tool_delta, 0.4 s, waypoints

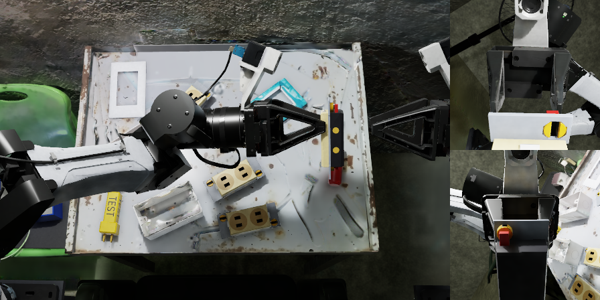R 183 597 228, -98 17 11, 20 85 49, 56. L 102 608 235, 98 -18 -4, -17 -85 -50, 38. Camera 1504, -3 95 31, 100 3 0

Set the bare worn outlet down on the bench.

R486500489503494501500 L498482479519484503490
